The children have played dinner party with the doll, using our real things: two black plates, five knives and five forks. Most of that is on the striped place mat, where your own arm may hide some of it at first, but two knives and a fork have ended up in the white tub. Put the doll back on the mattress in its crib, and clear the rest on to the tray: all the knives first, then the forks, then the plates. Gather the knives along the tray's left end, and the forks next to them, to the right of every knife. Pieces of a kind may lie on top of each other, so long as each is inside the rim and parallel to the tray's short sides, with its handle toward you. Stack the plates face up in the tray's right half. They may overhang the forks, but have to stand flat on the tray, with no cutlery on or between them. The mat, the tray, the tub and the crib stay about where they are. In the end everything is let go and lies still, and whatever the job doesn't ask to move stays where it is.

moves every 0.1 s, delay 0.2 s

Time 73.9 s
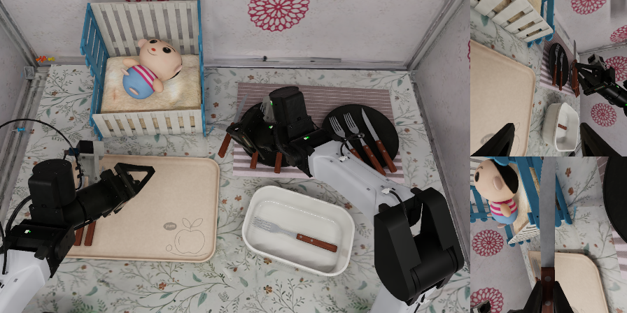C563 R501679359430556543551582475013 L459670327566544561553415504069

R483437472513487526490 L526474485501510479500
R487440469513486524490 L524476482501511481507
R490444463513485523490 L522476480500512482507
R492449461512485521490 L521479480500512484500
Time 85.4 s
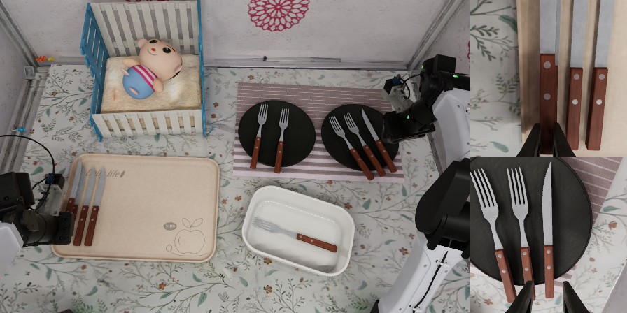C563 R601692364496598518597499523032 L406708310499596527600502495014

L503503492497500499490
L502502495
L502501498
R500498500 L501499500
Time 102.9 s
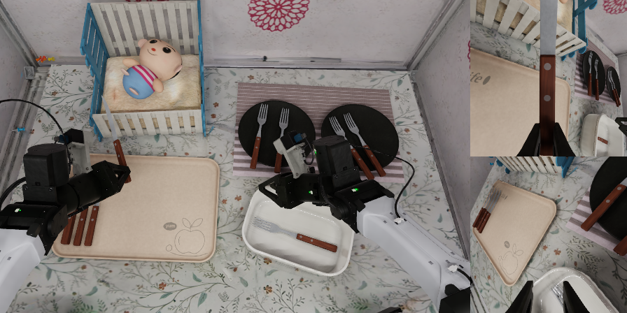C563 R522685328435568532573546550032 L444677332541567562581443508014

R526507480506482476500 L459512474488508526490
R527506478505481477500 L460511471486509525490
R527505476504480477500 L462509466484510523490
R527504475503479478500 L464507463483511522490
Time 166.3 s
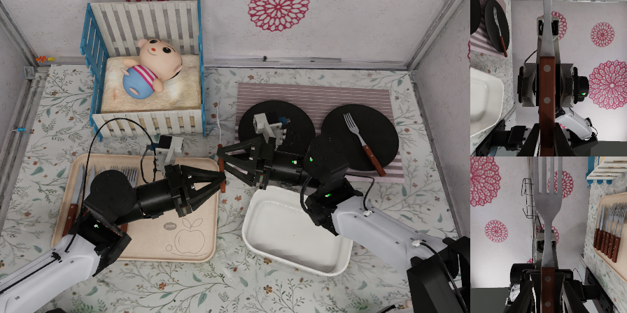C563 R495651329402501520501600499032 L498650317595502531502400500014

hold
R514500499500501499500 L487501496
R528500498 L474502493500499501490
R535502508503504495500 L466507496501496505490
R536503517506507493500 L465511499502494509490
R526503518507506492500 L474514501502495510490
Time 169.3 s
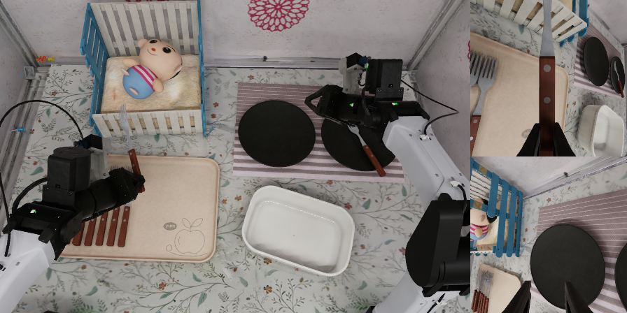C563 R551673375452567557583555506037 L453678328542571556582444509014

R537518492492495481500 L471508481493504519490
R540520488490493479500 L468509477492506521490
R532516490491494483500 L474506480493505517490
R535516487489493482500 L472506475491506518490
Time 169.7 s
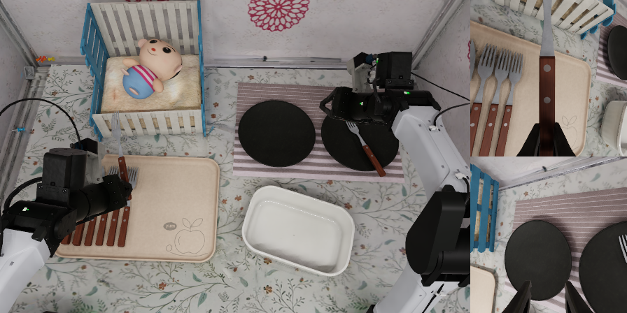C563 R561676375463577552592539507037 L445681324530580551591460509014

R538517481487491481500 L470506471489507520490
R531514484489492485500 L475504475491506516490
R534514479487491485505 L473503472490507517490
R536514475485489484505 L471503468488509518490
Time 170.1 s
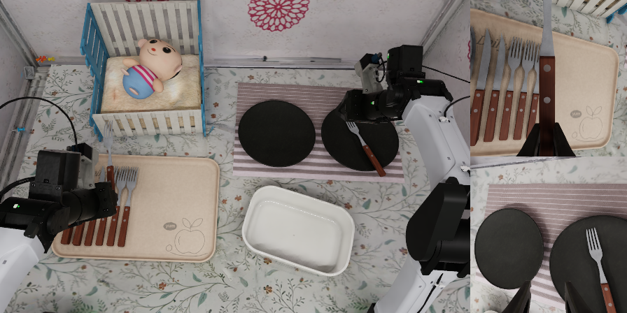C563 R572679374474586544597524511037 L438683319518588544597476507014

R528511479487490487500 L476502473490507515490
R531511475485489486500 L478507474490507514490
R534512471483488485500 L480514474490507513490
R527510476486490489500 L483512478492505510490
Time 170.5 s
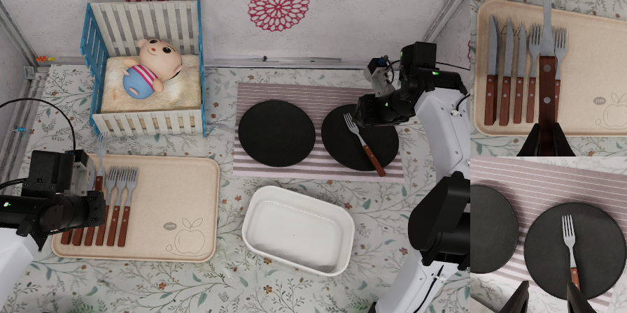C563 R582681370483592534598511518041 L431684314508593536600491502014

R525516475486491490500 L488522481494503507490
R523521475486491491500 L492531484495502504490
R516530481489493493500 L495536487496501503490
R510537486491496496500 L496534493498500502490
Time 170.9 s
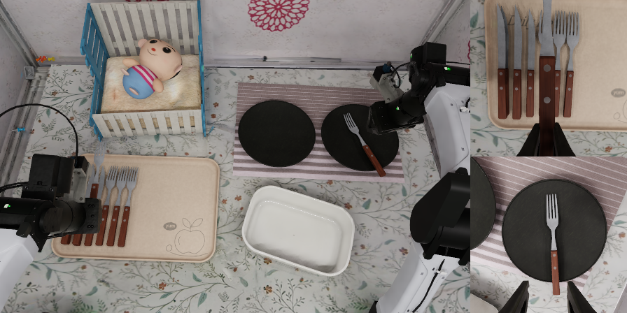C563 R590682365492597524597502526041 L427688310502595531600499498014

R505542489493498498500 L497531497
R503540494496499499500 L497531498
R503537497 L498529498
R503532499 L498524498
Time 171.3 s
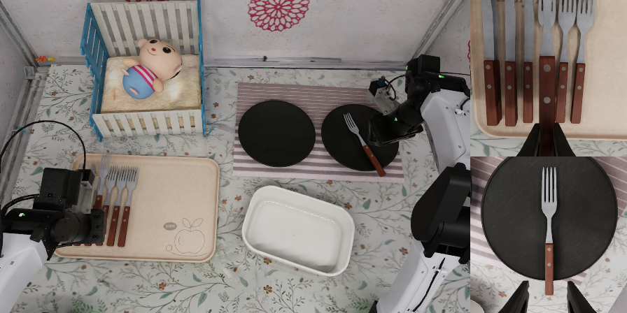C563 R593692361495598517595500531041 L427698308501596529600500498014

R503525499 L498518498
R503522499 L498515497
R503521497 L498514495
R502521495497501500500 L498514493
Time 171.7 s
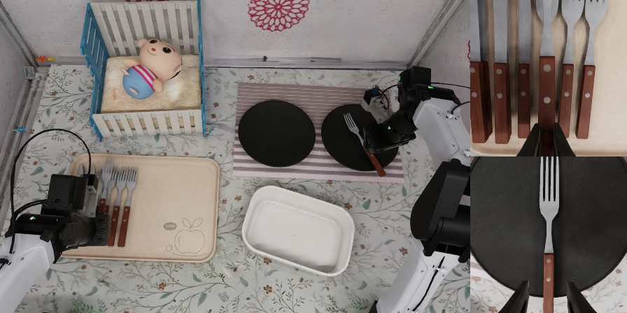C563 R593699362495598517595499532041 L427704309501595530600500498014

R502520493496501500500 L497513492497500501490
R502519493496501500500 L497510492497500501490
R502518493496501500500 L497508491497500501490
R502519492496501500500 L498507490497500501490
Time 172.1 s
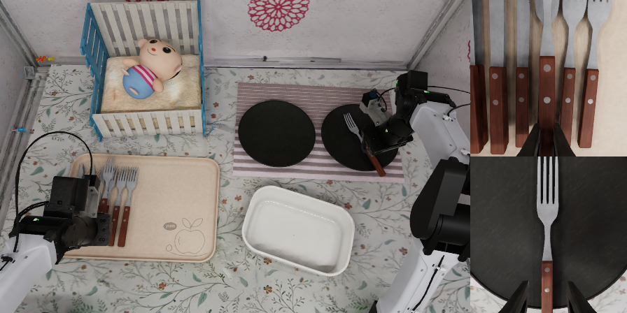C563 R593702362495598518595499532041 L427707310501595531600500498014

R502518492496501500500 L498508489496500501490
R502515492495501500500 L498506491496500501490
R501512492496501500500 L498503494
R501511492496501500500 L499502495
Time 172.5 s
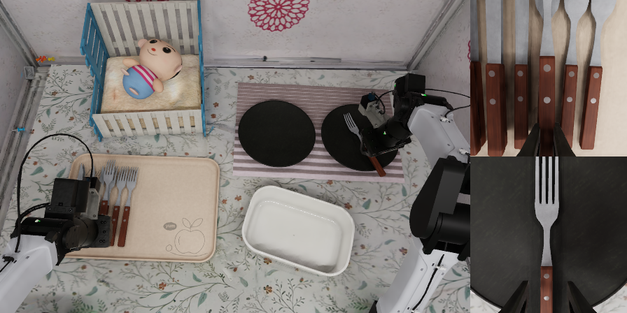C563 R593705362496598519595498531041 L427708309501595530600500498014

R501509492496501500500 L499502496
R501509492496501501500 L499501497
R501508492496501501500 L499501498
R500507493496501501500
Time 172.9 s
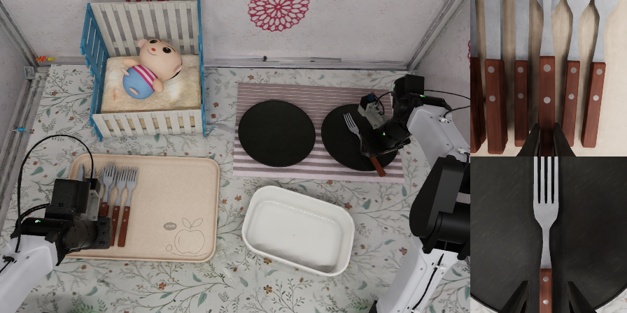C563 R593706362496598518595498531041 L426708308500596529600500498014

R500505494497500501500
R499502497
R500500498
hold
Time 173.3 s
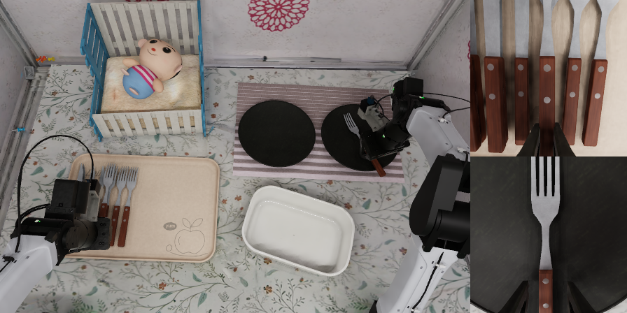C563 R594708361496599516595499531041 L426709307500596528600501498014

hold
hold
hold
hold
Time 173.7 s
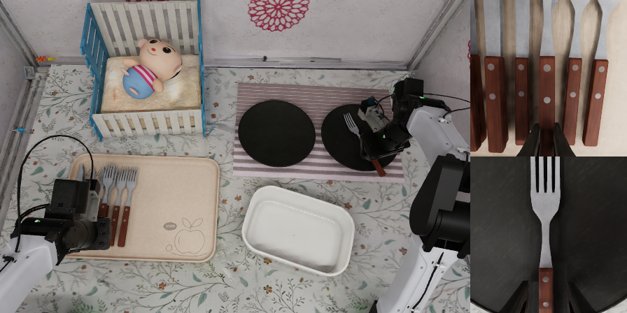C563 R594708361496599515595500531041 L426709307500596528600501498014

R499499501500500500460 L501500500501500500514
R499499501500500500460 L501500500501500500508
R499499501500500500481 L501500500501500500506
R499499502501500500488 L501499502
R499499502501500500488 L501498502
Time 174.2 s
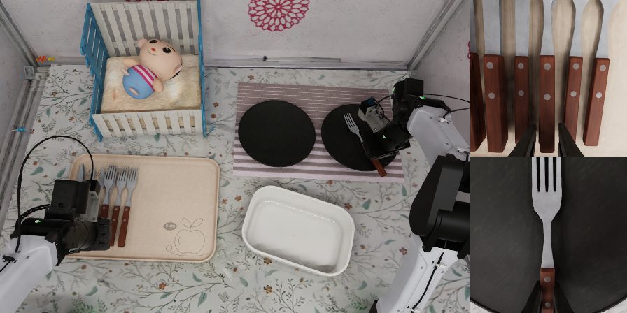C563 R594708360495599515595500531013 L426709307500596527600501498024

R500499502501500500488 L500499502
L500499501
R500484501 L500484501
R500469501 L500468501
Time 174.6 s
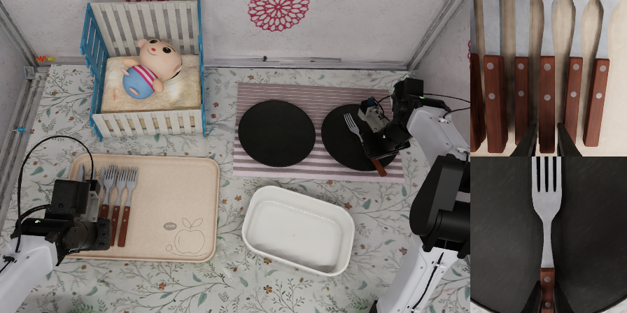C563 R594708360495599515595500531013 L426709307500596528600501498022

R491453507504503503490 L504450505502499497500
R482443512508505505490 L509439509503497494500
R470452515511509510490 L516455510504495488507
R458462517514511513490 L522475509504493484507
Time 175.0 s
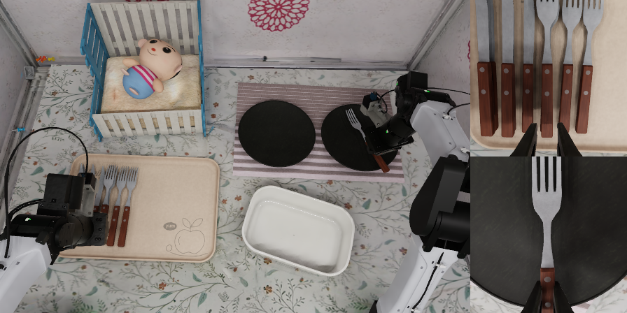C563 R594702362495599515595500530013 L426699310500595532600500498022

R462470516513510512490 L521493504502494484500
R461475518514511513490 L524494509504494482506
R461476521515513515490 L527492516507493480505
R466476520515512513490 L525492516508494482500
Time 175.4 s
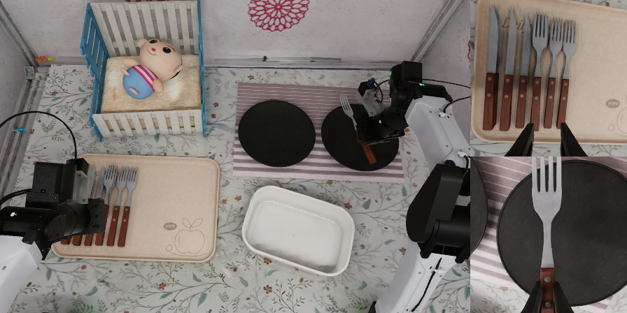C563 R584696365487596523597507523013 L430690313508592538599490504029

R462471521516511515490 L527489517509494480506
R459467522518511517490 L529486519510495478506
R464467520516510516490 L527485517509496480500
R460465519516509518490 L529483518508497479506
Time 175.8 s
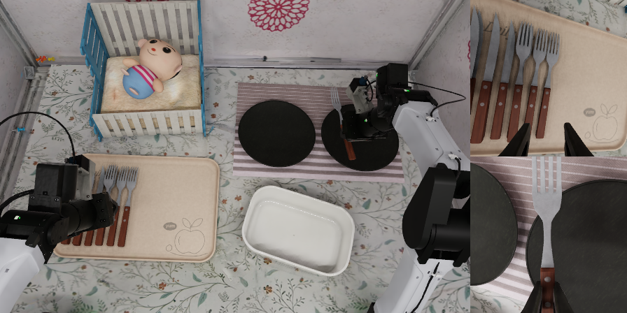C563 R575696368480593530598516515013 L435689316517588544597477510035

R458463519516509519490 L530481518509497478506
R462465515515508518490 L527482515508497479500
R459461513514507519490 L528481513507498478506
R457458512514507521490 L530477513508499477506
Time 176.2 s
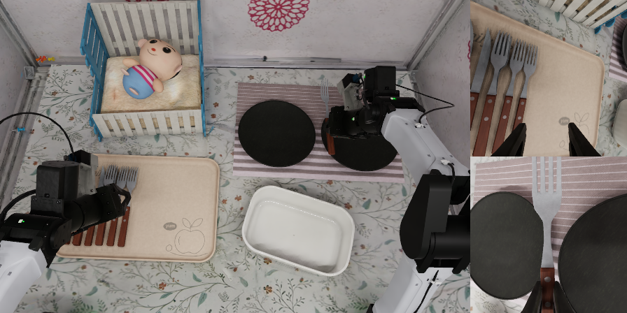C563 R562693371469586541595531507013 L442686321531580552590457512044

R461459511514506520490 L528477512507500479500
R459457507513505521490 L529475510507501478506
R457456505513504523490 L529473510507502476506
R461457504512503521490 L527475507506502478500
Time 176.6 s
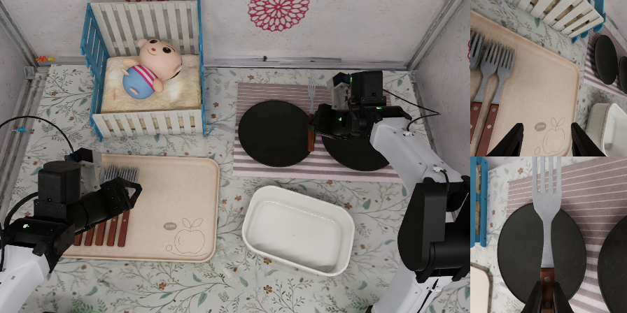C563 R551689372458577548589546504013 L449682324542570557580442513051

R459454501511502522490 L528472505506504477507
R458451499511501523490 L530469504506505476506
R462453497510501522490 L528470503506505478500
R461452493509499523490 L528469500505506478507
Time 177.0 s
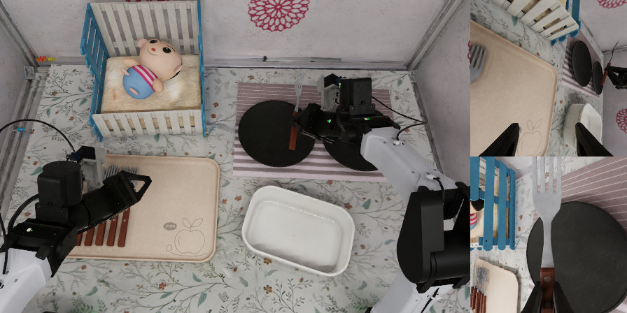C563 R540685371447567552579561502013 L455678325554559560567427511060

R461451490509498524490 L528467497505507477507
R464452490508498522490 L526468496505508478500
R463451486508497522490 L526467493504509478507
R463448483507496523490 L526465490504511478507
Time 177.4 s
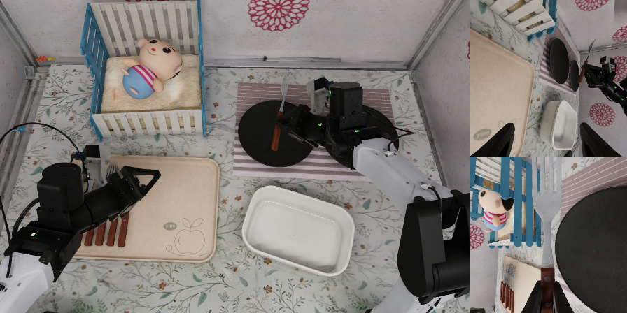C563 R529680367436556552567574502013 L461672325566546560552415508068

R467451482507496522490 L524466489504511480500
R467450479506494522490 L524466485503512480507
R467450476505493523490 L524466482503514479507
R470451475505493521490 L522468482503514481500
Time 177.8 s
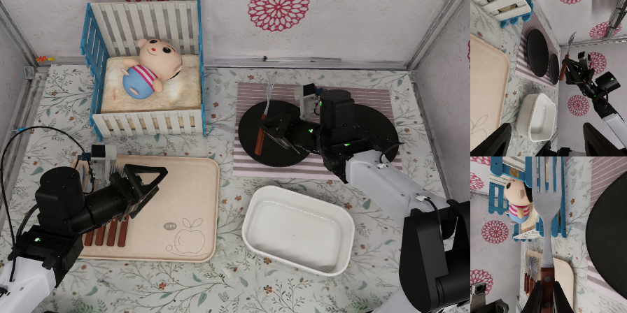C563 R520676362426546549554584502013 L466666324575534557538408505074

R471451471504492521490 L520467479502515482507
R472450468504491521490 L520466476502516482507
R475452468504491520490 L518468475502516483500
R476453465503490520490 L521472477502515485505
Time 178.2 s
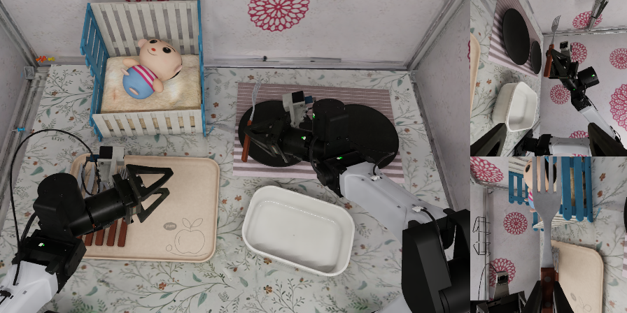C563 R510670353416533543537593501013 L472659319585519548520402503086

R477453462503489520490 L523474481502514487505
R480455464503490519490 L522476484503512489500
R481455463503489519490 L526483494502509492500
R483455463503489518490 L529488501502505495500
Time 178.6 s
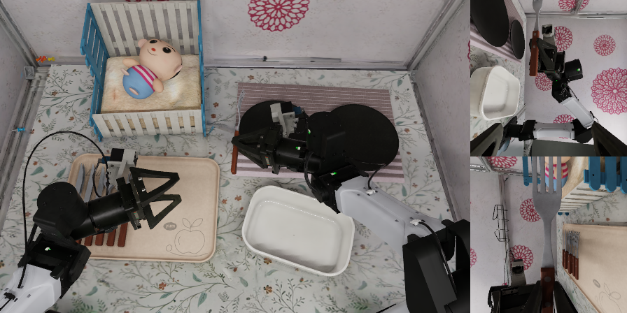C563 R503665345409523535524597498013 L477654314592508539508400503091

R488459471504492515490 L523491504503503497500
R490462476505493513490 L521485510505500497500
R493464481506495511490 L520480513507499496500
R495468483506496510490 L520481512506499497500
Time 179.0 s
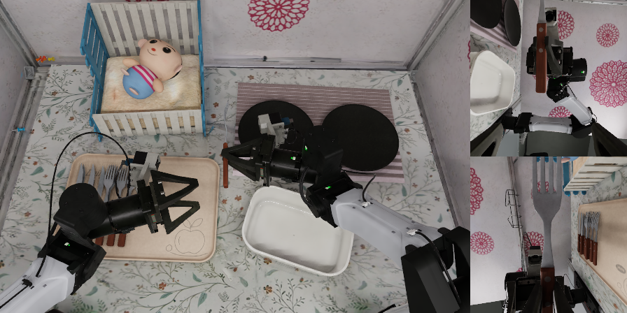C563 R497660334404512524511599494013 L486655311595506530505400506092

R497472486506497508490 L518483510505499497500
R499473489507498507490 L515484510505499497500
R500475492508499506490 L514484510505499497500
R500476492508499505490 L512485509505500497500
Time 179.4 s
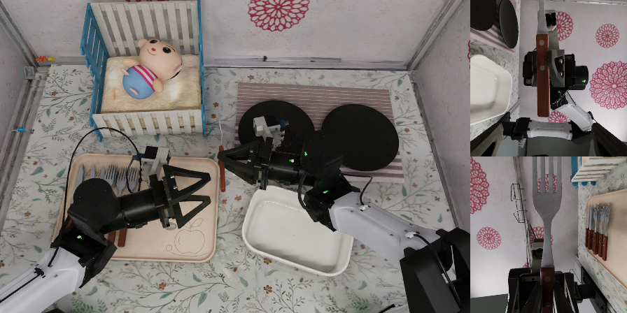C563 R495658332403508521506600492013 L492654314595506531504400505092

R500477492508499505490 L511485507505500497500
R500477492508499504490 L511485507505500497500
R500480493507499504490 L512485506505500497500
R500486496505500503490 L511485506505500497500
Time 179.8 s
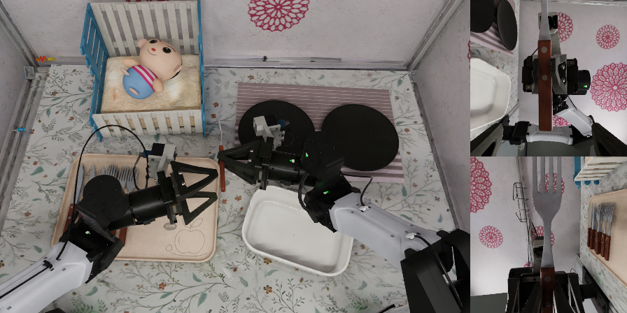C563 R495656331402506521504600494013 L495654315595506531504400505092

R500495499 L508485505505500497500
L506486505505500497500
R500503501 L505486504504501497500
R500503502 L505486504504501497500
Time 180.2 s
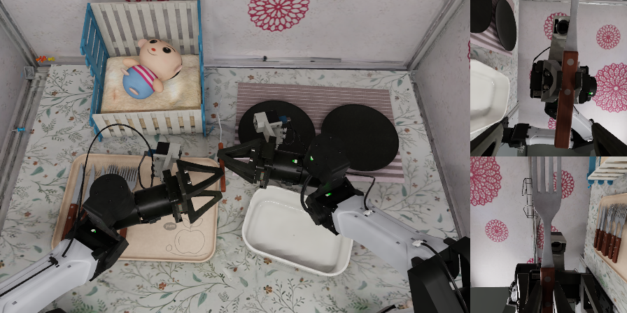C563 R495651329402501520501600500013 L497653316595505532504400504092

R500502501 L504486503504501497500
R500502501 L504486502504501497500
R500502501 L503488502504501498500
R500502501 L502492501503501499500
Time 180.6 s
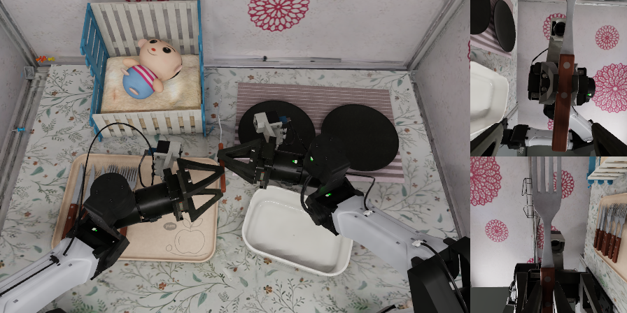C563 R495651329402501520501600500013 L497653317595505532504400504092

R500502501 L501497500
R500502501
R500502501
R500502501
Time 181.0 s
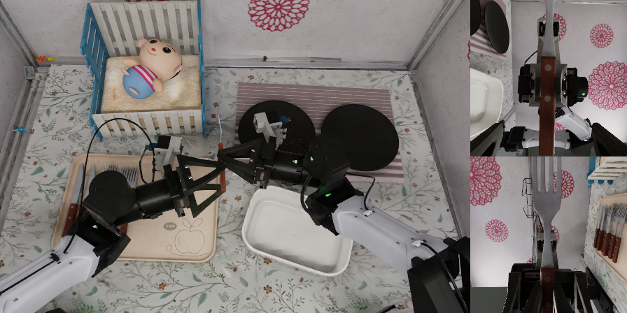C563 R495651329402501520501600500013 L498649317595502532502400500092

hold
hold
R500502501
hold
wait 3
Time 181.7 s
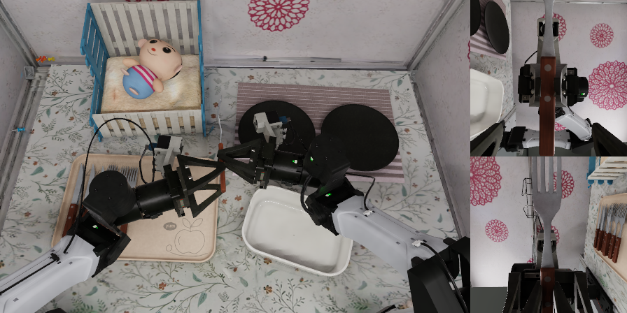C563 R495651329402501520501600500013 L498649317595502532502400500092

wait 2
L500501500499500500460
L500501500499500500460
L500501500499500500460
L500501500499500500460
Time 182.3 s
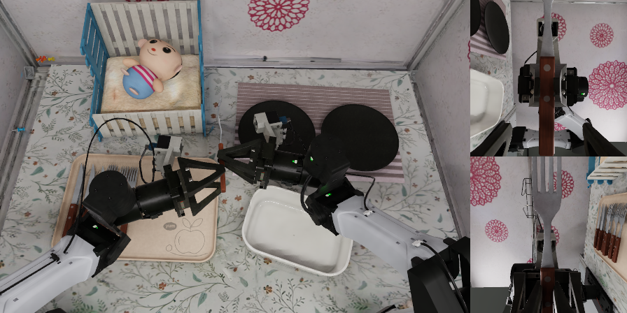C563 R495651329402501520501600500013 L498649317595502532502400500073

L500501500499500500460
L500501500499500500477
L500500500500500500487
L500500500500500500487
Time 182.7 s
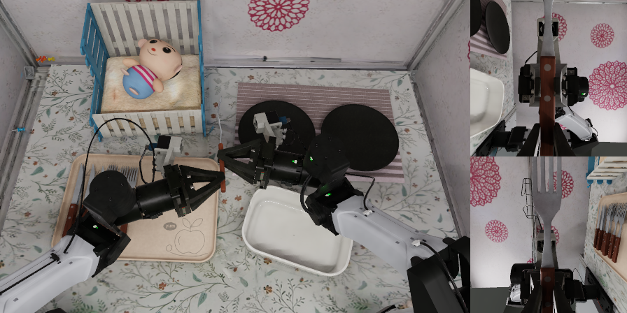C563 R495651329402501520501600499013 L498650317595502532502400500014

L500500500500500500487
R500500500500500500521
R500500500500500500521
R500500500500500500517
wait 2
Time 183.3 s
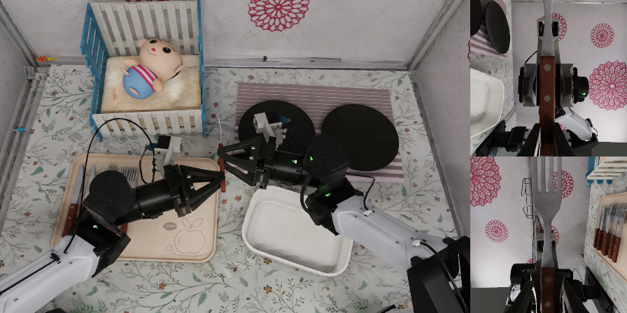C563 R495651329402501520501600499032 L498650317595502532502400500014

hold
R514501499500500499500 L488501496
R527502497500501498500 L475501493
R525511507501505493500 L465508497501496505490
R517514516503509488500 L462512503502492510490
R501517523505511485500 L470517510503490515490
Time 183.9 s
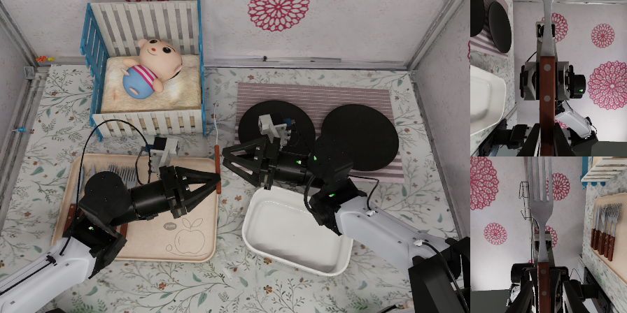C563 R499654331403504523503600497032 L494651317594503533503400501014

R493520530505513482500 L477526514502489519490
R491516527505511485500 L484525514501491517490
R491524528503511482500 L482522517502489518490
R493529529503512479500 L477520520504488520490
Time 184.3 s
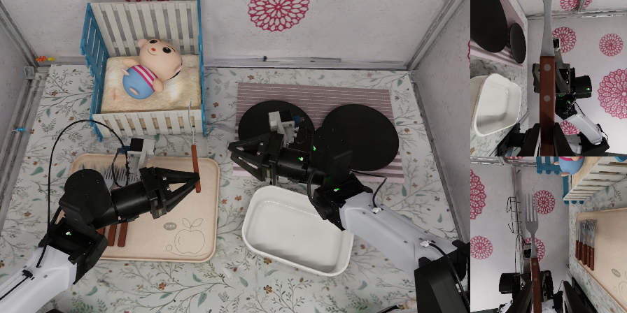C563 R501659337407516533516599497032 L486655319590514540515401500014

R494531529504512476500 L472521521505487524490
R496533526505511474500 L469522519505488526490
R500534522505509472500 L467523514504490527490
R502534520505508471500 L465524510503491528490
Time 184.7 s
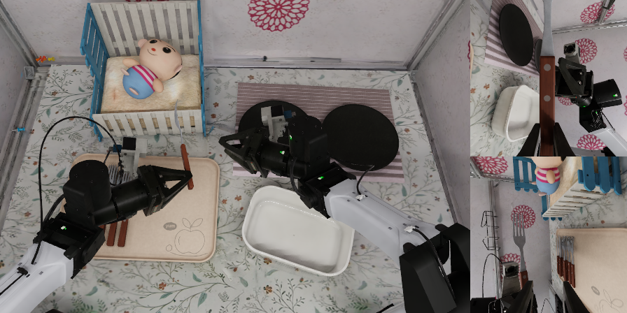C563 R498669345416533543535594496032 L480663324582530549533406502014

R504530517505507470500 L464524505502493529490
R505527514505505470500 L463523502501495530490
R507524511505504470500 L462520498500496530490
R509521509504502470500 L461520496499498530490
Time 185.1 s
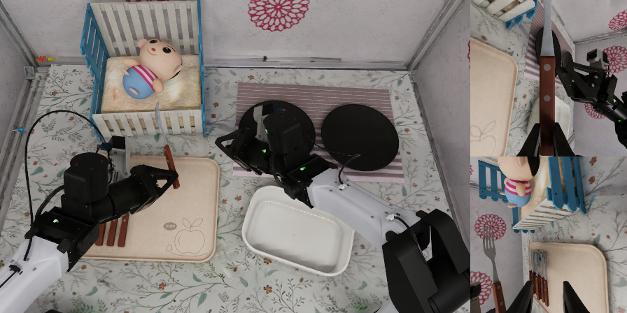C563 R497679351431553550559581495032 L471671327568549555556417505014

R511519506504501469500 L460519491498500530490
R512516503503500469500 L459518488497501530490
R514513501503499469500 L458516485496502530490
R515512500502498469500 L458514482495504530490
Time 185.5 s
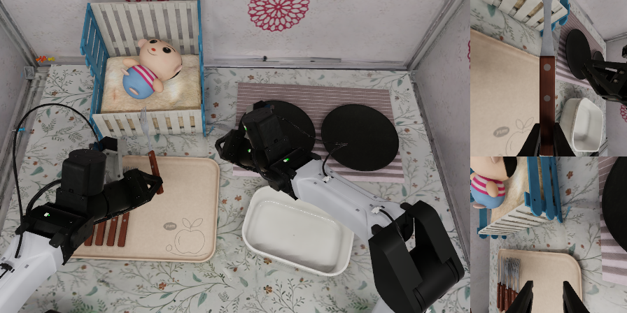C563 R498685353449568553579562496032 L462677326552567554576435507014

R516510499502497468500 L458511479494505529490
R517510498502496468500 L458510477493506529490
R517508497502495468500 L459508473492508528490
R518507496501495468500 L459506471490509528490
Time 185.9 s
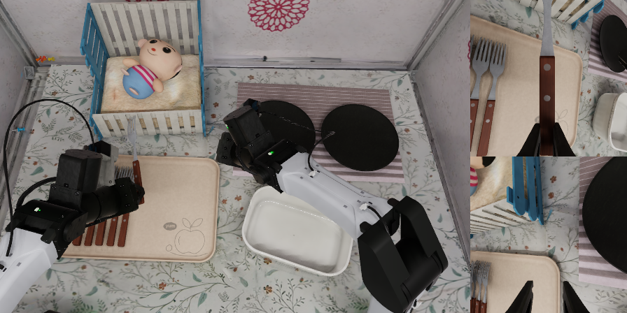C563 R500687353466577554591541499032 L453681323537579549589455507014

R518505496501495468500 L459504469489509527490
R519503496501494469500 L459503468489510526490
R519502494500493469500 L462509470489509524490
R520501494500493469500 L466514472490508521490
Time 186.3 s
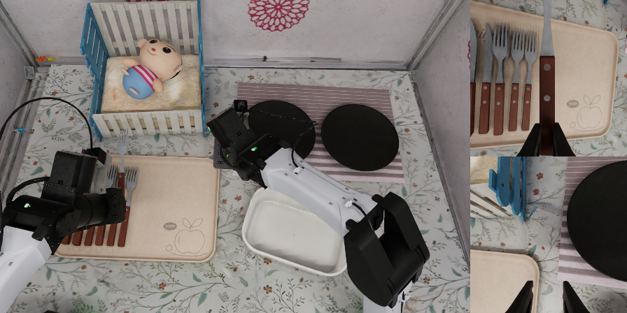C563 R503689353489583554599510506032 L442684315518591538598480501014

R519499495500493469500 L476522480493505515490
R519499494500492468500 L483530485495503510490
R518498494500492468500 L488535489497501507490
R517497494500492468500 L491533495499500505490
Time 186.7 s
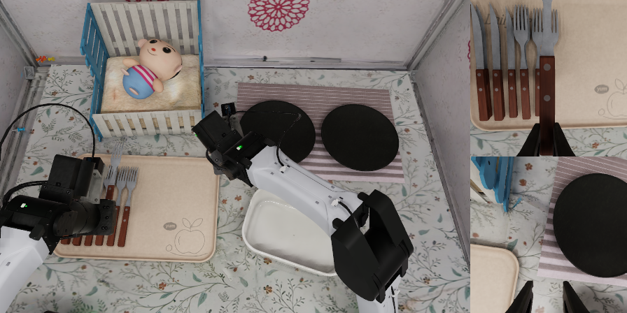C563 R506690352505584554598486512032 L435687310506595531600495494014

R516497495500491469500 L493530501501499503490
R516496496500492470500 L494527502502499503490
R514496497500494476500 L495519502502500503490
R512495498500494477500 L495516502502499503490
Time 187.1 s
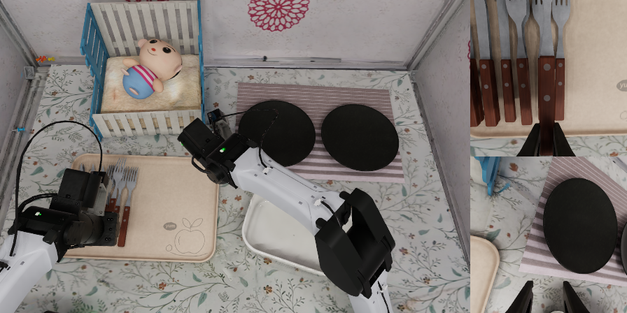C563 R508690350525579556587457522032 L434699307503596527600499493014

R511494497500494478500 L495514502
R509494497500494479500 L494516499
R509495497500494480500 L494515497
R509495498500494480500 L494513497
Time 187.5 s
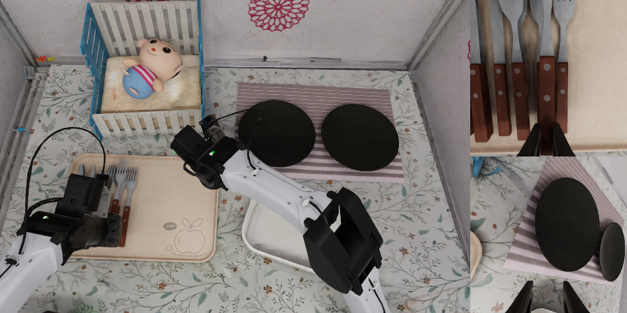C563 R510690349536573558576441528032 L434704308503596529600499493014

R508494498500494480500 L494512497
R507494499500495483500 L494511497
R507494498500494480500 L494508496499499503490
R508494497500492476500 L494506496499499503490
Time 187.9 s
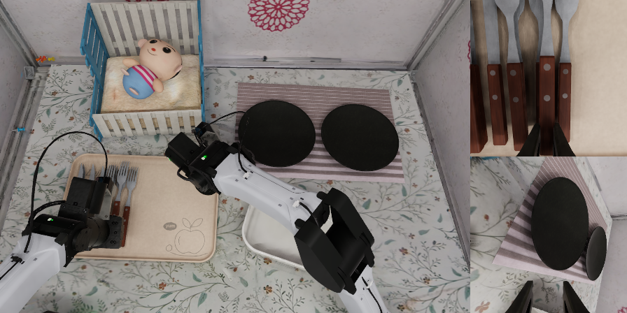C563 R511690349543568560564430533032 L434707308503596529600499493014

R507494497500492475500 L494505495498499503490
R507494497500492475500 L494505494498499503490
R507493498500494479500 L493505494498499503490
R507492500500495482500 L494504494498499502490
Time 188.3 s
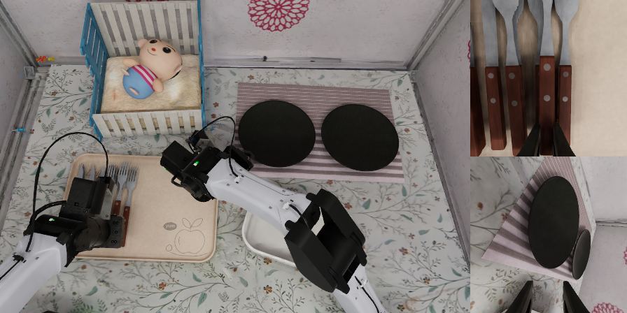C563 R511690348550560563548421537032 L434707309503595530600499493014

R506491500500497487500 L496502496
R505492500501498491500 L498501498
R504493500501499493500 L498501498
R503494499500499494500 L499500498
